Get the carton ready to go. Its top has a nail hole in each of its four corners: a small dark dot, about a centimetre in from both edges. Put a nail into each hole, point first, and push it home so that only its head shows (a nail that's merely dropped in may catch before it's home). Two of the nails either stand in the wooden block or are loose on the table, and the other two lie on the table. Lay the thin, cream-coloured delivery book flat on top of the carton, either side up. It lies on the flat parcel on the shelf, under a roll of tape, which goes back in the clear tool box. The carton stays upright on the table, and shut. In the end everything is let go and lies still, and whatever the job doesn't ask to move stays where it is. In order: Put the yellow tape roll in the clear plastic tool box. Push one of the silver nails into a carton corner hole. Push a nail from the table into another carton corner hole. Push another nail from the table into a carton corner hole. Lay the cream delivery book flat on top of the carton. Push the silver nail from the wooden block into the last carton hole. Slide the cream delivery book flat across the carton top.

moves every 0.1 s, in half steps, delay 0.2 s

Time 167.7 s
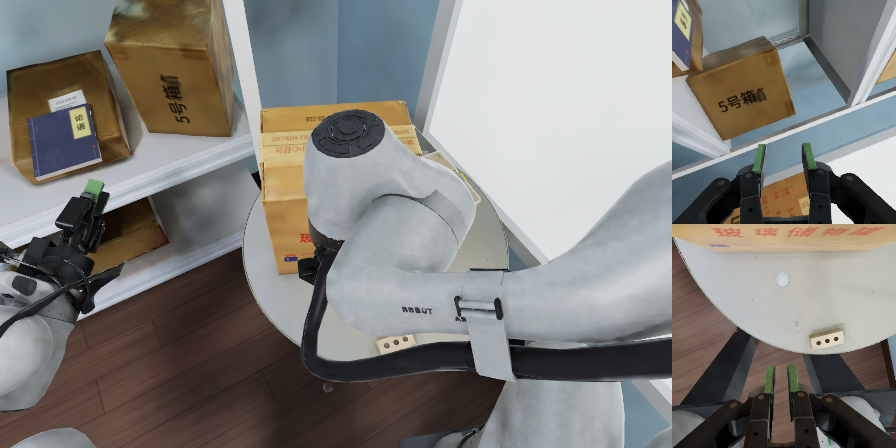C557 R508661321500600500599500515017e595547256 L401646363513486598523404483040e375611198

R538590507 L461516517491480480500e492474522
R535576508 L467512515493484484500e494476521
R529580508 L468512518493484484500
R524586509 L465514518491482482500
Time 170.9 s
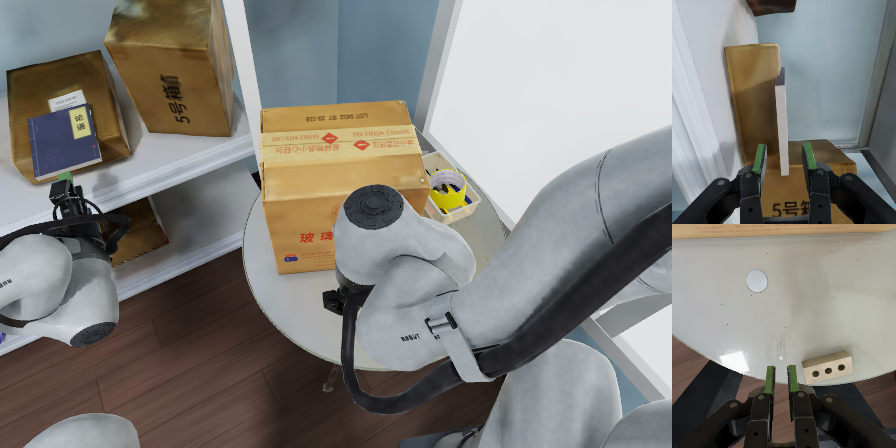C557 R515687322500600501599499513017e579541266 L368671386457501590500400501040e366608232

hold
R500502497
hold
hold
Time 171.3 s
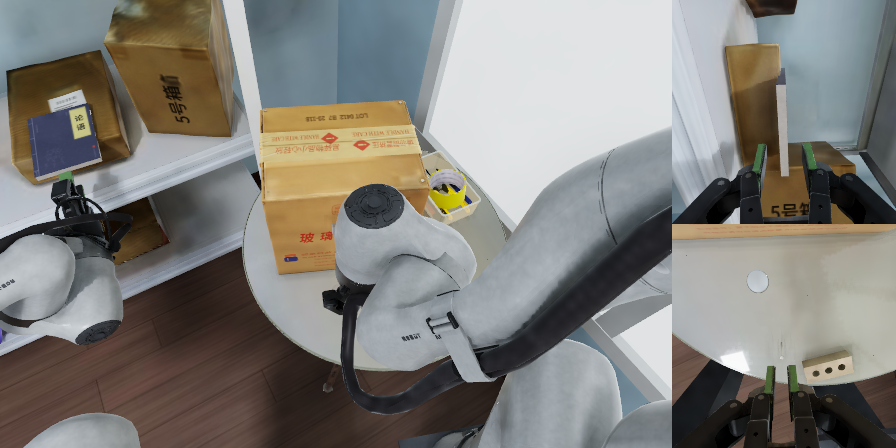C557 R515686322500600501599500513017e579541266 L368672386456500590500400500040e366610232

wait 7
R500512500 L490500518
R500522500 L484502539
R500532500 L479504555
R499536502 L481506562
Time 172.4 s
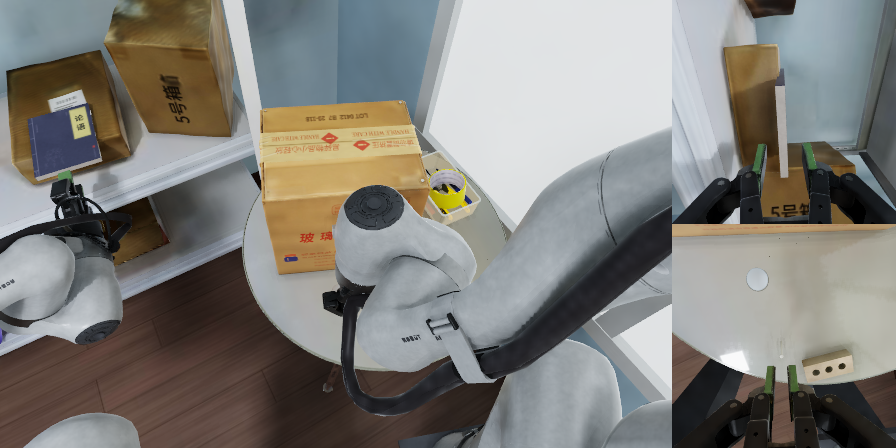C557 R515687321500600500599500513017e578541267 L366671387456499590501400500040e366610233

R499532504 L489508555
R501528506 L489510548498502493500
R499522507 L488512540498502490500
R499518507 L487512536498502490500
